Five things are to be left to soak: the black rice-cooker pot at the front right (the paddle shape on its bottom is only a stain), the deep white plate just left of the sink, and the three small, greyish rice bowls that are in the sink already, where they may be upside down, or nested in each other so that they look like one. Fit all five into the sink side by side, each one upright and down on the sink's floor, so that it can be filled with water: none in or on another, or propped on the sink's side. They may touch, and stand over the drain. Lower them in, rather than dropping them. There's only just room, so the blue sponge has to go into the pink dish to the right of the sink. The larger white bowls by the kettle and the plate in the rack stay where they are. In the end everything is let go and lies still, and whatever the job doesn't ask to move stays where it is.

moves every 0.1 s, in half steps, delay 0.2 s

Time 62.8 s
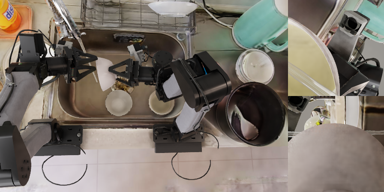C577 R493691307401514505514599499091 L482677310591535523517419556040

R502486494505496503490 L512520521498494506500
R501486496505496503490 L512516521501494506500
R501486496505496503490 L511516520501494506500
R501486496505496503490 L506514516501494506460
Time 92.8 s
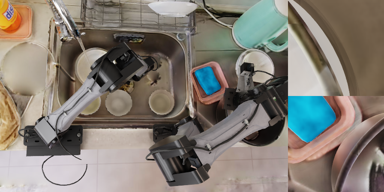C577 R596675284518595525598485484048 L492760323447582521579557478039

L481504482490500507500
L481504482489500509500
L481506482489502509500
L481506482489500509500
L481504482489500509500
L481504482489500509500
L481504482489502509500
L501486471486500510516
L522466462482500512516
L524468463483500510509
L534462465487498508500
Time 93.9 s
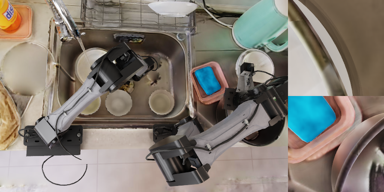C577 R596675284518595525598485484048 L492759323446582519578558477050

L532456462489498509500
L531438460491494506500
L531426460493494503500
L500412458495488494500
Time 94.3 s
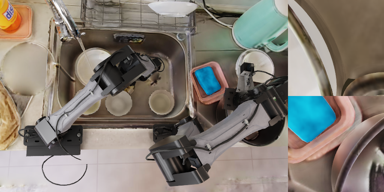C577 R596675284518595525598485484048 L499755321446582517578557474055

L483394466499482480500
L469390471501478474500
L473402479506478467500
L474418484508478464500
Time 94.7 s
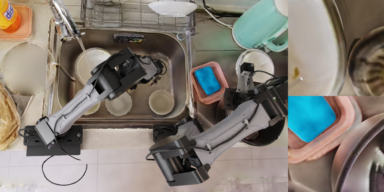C577 R596675284518595525598485484048 L497745313447584512580555475055

L468422480507480466500
L485442487505486472500
L487440491509486470485
L483440486512486466485
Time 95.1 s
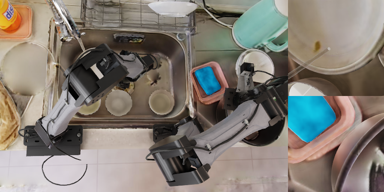C577 R596675284518595525598485484048 L490732309457590509589544484055

L466428476511484464491
L483440490511488471500
R494512484491502506500 L487440494515488469500
R488522469479504512500 L480444486516488467500
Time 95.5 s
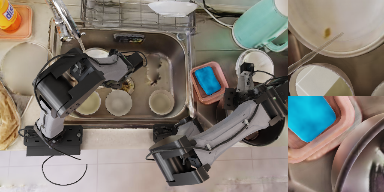C577 R596675284518595525598485484048 L484723306468594510594532492041

R485528460472504515500 L469442478514488466500
R487520459467506511500 L468430482519488462500
R491506464465506507500 L474428489521488461500
R494498471469508502500 L478440487516492467500
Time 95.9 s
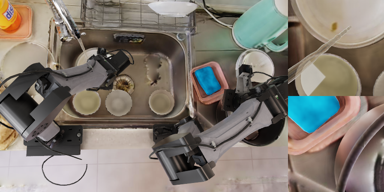C577 R596677281514598517598489484048 L478715303481597515598519501040

R500510473471510499500 L474438484518492468500
R504530471471510499500 L467438477514494470500
R502538472474510501500 L465446470510496475500
R503548475482508502500 L471438482510498475500
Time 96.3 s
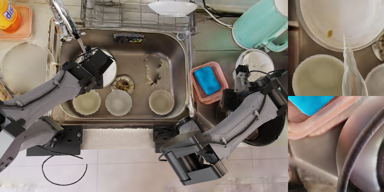C577 R595678279512599504598488486048 L473704302497596527599501510040

R510550483490506497500 L476434488507502476500
R515552489495504497500 L476424495509504474500
R517542493498504496500 L488434496508508479500
R517540497 L494422508509514477500
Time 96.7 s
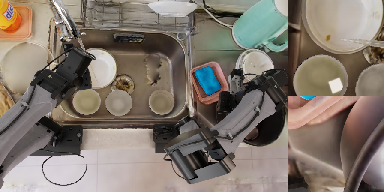C577 R594685276509599495598490485048 L466695301506594534598487517040

R515538496 L496414517507518473500
R513542495 L489404522507518473500
R512540494 L495406524507524473500
R513536495 L504420518505530476500
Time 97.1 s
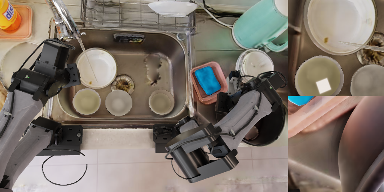C577 R595690276510599495598489484048 L460685302514592536596478519040

R512530494 L507436515501528478500
R511522495 L515456506502526484500
R509516494498500496460 L517458504504522488500
R505512493497500498460 L515454506506520487500
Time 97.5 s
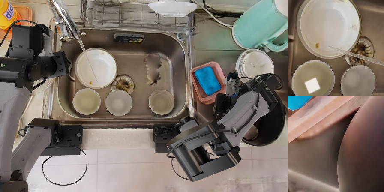C577 R596694276510599496598489484048 L457676307524591535594469515040

R503512492497500498472 L509452511508516489500
R499512492497500500491 L508454513508514489500
R499512492497500500492 L510460510507514490500
R499512492497500500492 L510462510509512491500
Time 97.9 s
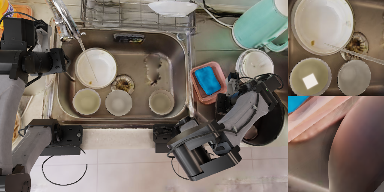C577 R597694277512599496598487484009 L456672307529590532593466511040

R501510496500498500492 L511468508507512493500
R506506499502498497492 L512472504507510493500
R507504500 L512474504507508493500
R506504499 L511474505509508494500
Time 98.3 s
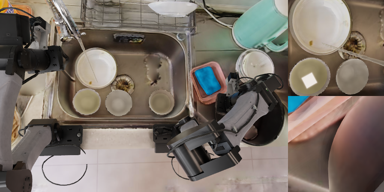C577 R597694277512599496598487484009 L456671308531590531593465509040

R506504499 L513474506509508494500
R506504499 L513474506509506494500
R506504499 L513474506509506494500
R506504499 L513474506509506494500
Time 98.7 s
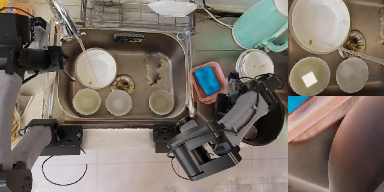C577 R597694277512599496598487484009 L456671308531590531593465508040

R506504499 L513474506509506494500
R506504499 L513474506509506494500
R504504498 L513474506509506494500
R503504500 L511476505509506494500
R503504500 L508482503505506496500
R503504500 L504490501
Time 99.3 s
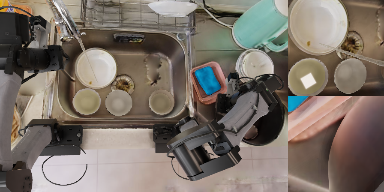C577 R598694276512599496598487485009 L456670308532589532593464507040

R503504500 L503492500
R502504501 L503496500
R502504501
R502504501
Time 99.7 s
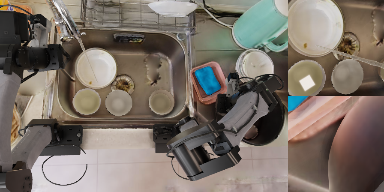C577 R598694276512599496598487486009 L457668308534588533592462505040

R502504501
R502504501
R522458503505502486492
R540410506506502475492
R537362509508502471492
R535318513508500469492
R529352508505502472492
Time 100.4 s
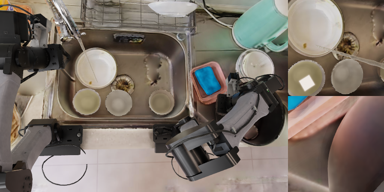C577 R598692277513599497598487485009 L457668309535588533592462505040

R499396522505494472492
R470438535504486471492
R465448539505484472492
R474456550513488465492
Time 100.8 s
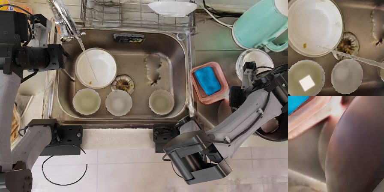C577 R601674282523597503597477489009 L457668309535588533592462504040

R483468552515492462492
R486476561516494460492
R482474571521492463492
R484470572524494463492
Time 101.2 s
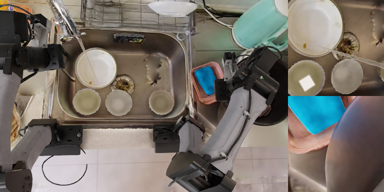C577 R589674289527596509596472506009 L457668309535588533592462504040

R481468572524494463492
R492468560523500467492
R484464550520502472492
R475460541516500474492
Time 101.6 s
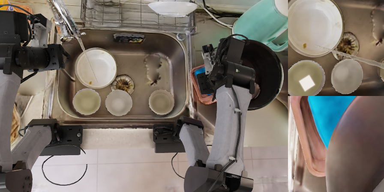C577 R579676297531594516592467520009 L457668309535588533592462504040

R458458539512494476492
R471454531512496479492
R471448521513500485492
R465444515515500486492
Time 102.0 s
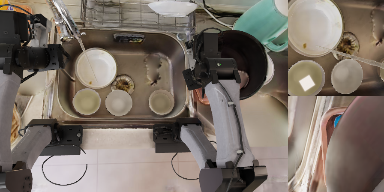C577 R568678302530593520589465530009 L457668309535588533592462504040

R450444511511496488492
R462450512511498488492
R463454508511502488492
R456458503510502490492
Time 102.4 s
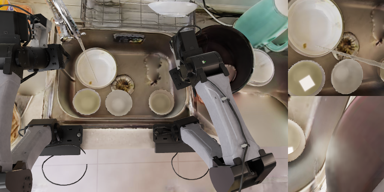C577 R557676303527594522586467538009 L457668309535588533592462504040

R441460500510498490492
R461460507513502489492
R461466507515508489492
R459472505518510486492
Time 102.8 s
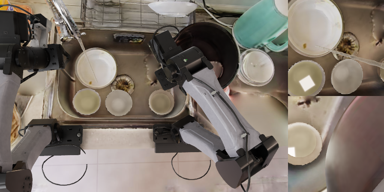C577 R545676302523594523584468545009 L457667309535588533592462504040

R444474507519508484492
R466470513519508484492
R470472518524514483492
R466480520526516484492
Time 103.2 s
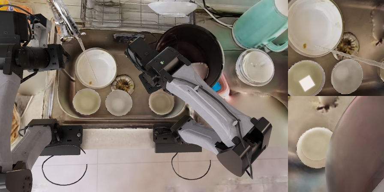C577 R533678300522595522582470548009 L457667309535588533592462504040

R449488520527514482492
R462484522528512485492
R468492531526512487492
R473502538525512486492
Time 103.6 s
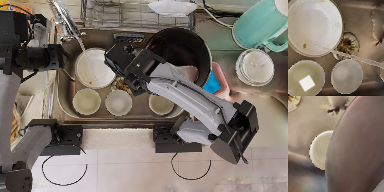C577 R523682298525594522583468545009 L457667309535588533592462504040

R469514540522510483492
R473530542516506484492
R482536546514502488492
R489538546510500490492
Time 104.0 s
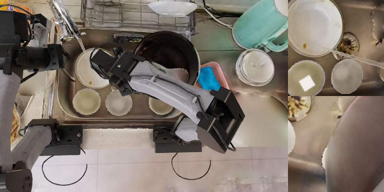C577 R516689299526594522585466541009 L457667309535588533592462504040

R498546548505498489492
R506558546501496488492
R513550541499494487492
R512552543498492489492
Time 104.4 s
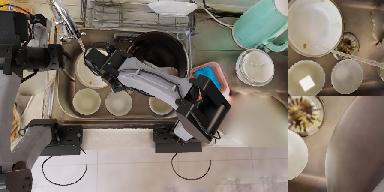C577 R510699304524595522586469541009 L457667309535588533592462504040

R506552546499490492492
R509540543501492488492
R509546543500492490492
R506550543500492490492
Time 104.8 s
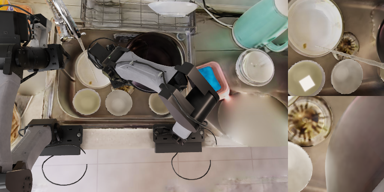C577 R508710309521596517586473544009 L457667308535588533592462504040

R504556550500492493492
R500558552500492493492
R497552549502492494492
R494548547503492495492
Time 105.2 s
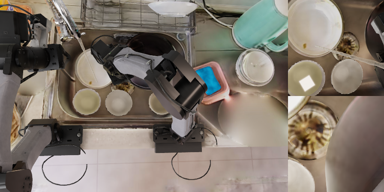C577 R507721313519597513585477547009 L457667308535588533592462504040

R497546539506494495492
R502544531509496491492
R509542526508498489492
R514542518506498487492
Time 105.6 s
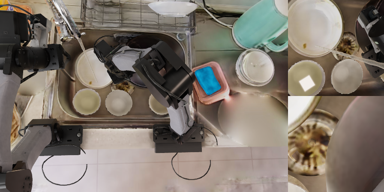C577 R506732316516598510584480550009 L457667308535588533592462504040

R520540514505500486492
R520536514508500486492
R521522515508500486492
R520518517508500486492
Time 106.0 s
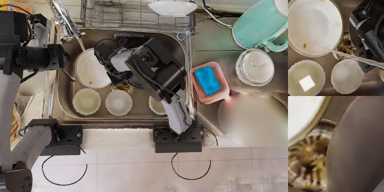C577 R506740316516598510584481551009 L457667308535588533592462504040

R520514517508500486492
R519512518508500486492
R517510514506500487492
R514506512505500489492
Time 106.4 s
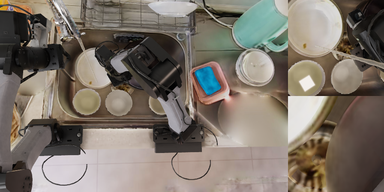C577 R506744316515598510584482551009 L457667308535588533592462504040

R512504511504500491492
R510506507501500491492
R508508503500500493492
R507510500497500493492
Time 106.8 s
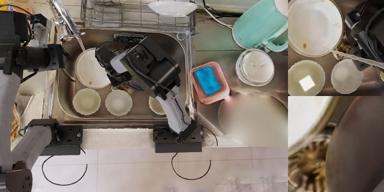C577 R505745316515599509585483551009 L457667308535588533592462504040

R507510500497500493492
R507510500497500493492
R507510500497500493492
R507510500497500493492
R507510500497500493492
R506510502499500494492
R506508502
R506508502
R507508500
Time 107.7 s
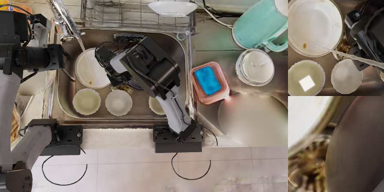C577 R505745316515599509584483551009 L457667308535588533592462504040

R507508500
R507508500
R507508500
R507508500
R507508500499500494540
R506508502499500494540
R506506502499500494536
R503498502500500497509
R502496504
R503496502
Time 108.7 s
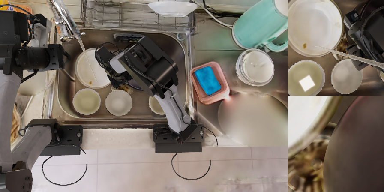C577 R506747316516598509584482551054 L457667308535588533592462504040

R503496502
R503496502
R497462500
R490428500503502500500
R487408498
R485392497
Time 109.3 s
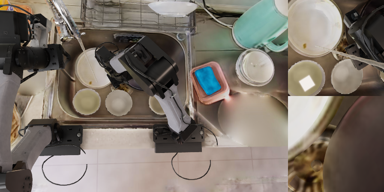C577 R506746316516598509584482551056 L457667308535588533592462504040

R487392494
R494398484
R527400465496492499500
R553398457495484504500
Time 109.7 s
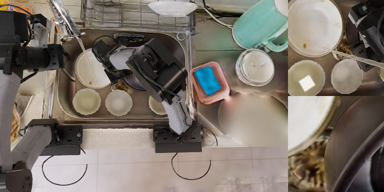C577 R503735318514598511584482551056 L457667308535588533592462504040

R568402460498472513500
R565412467503462520500
R563418466501456523500
R556418459500450524500
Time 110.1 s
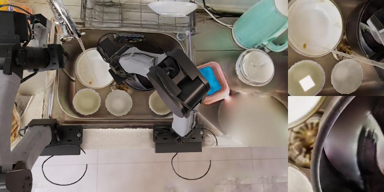C577 R509721315509599514581484557056 L457667308535588533592462504040

R549404459501446526500
R549396451500444524500
R551382453499440522500
R550374454499438519500
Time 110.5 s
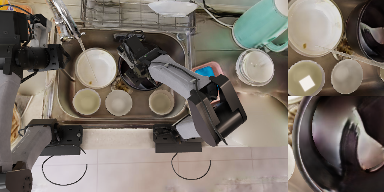C577 R519707313495598520570489571056 L457667308535588533592462504040

R550378450500438514500
R545376451503438517500
R542390444506442516500
R539402442506444516500
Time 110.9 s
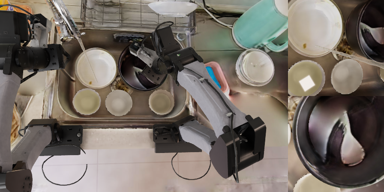C577 R529688312483596524553489584056 L457667308535588533592462504040

R529416442504448518500
R521420446504452518500
R502444452501462516500
R486464458500472514500
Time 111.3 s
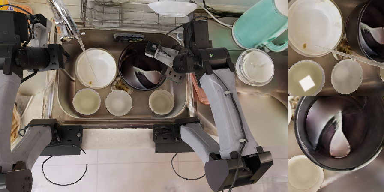C577 R539674310475593525536485592056 L457667308535588533592462504040

R476478461498480513500
R477480467499488512500
R480480473499492512500
R481480474501494513500
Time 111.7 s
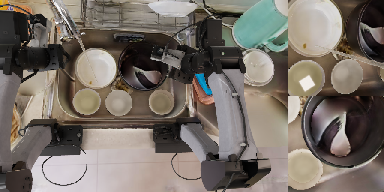C577 R541670307471593522527486595056 L457667308535588533592462504040

R482480477501496513500
R482480477501496513500
R480480476500496510500
R480480476500496510500
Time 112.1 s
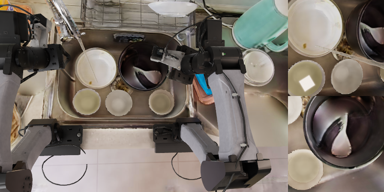C577 R541670307470593522525486596056 L457667308535588533592462504040

R482482477500496510500
R483482478500498510500
R483482478500498510500
R483482478500498510500
R483482478500498510500
R483482478500496510500
R485484480500496510500
R486488485499498509500
R490492490498498506500
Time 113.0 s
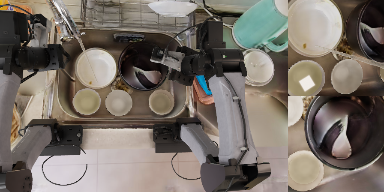C577 R540669306468592522525485596056 L457667308535588533592462504040

R491492491
R491492491
R492492494
R492492494
R492492494
R492492494
R492492494
R492492494
R493492495
R495494497
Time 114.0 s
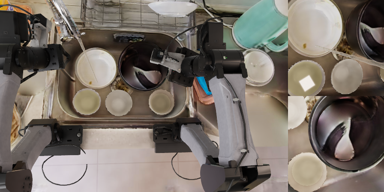C577 R540669305467592521525487596056 L457667308535588533592462504040

R497498498
hold
hold
hold
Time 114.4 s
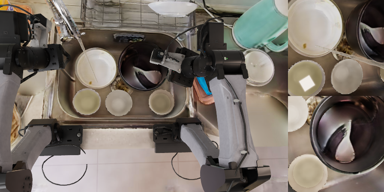C577 R539668304466591522525487596056 L457667308535588533592462504040

hold
hold
hold
hold
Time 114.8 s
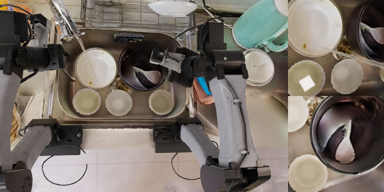C577 R539668304466591522525487596056 L457667308535588533592462504040

hold
hold
hold
hold
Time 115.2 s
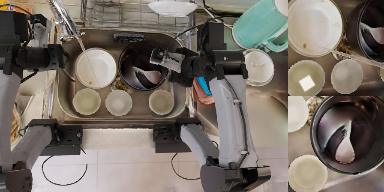C577 R539668304465591522525487596056 L457667308535588533592462504040

hold
hold
hold
hold
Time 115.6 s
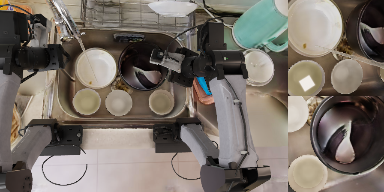C577 R539668304465591522525487596056 L457667308535588533592462504040

done
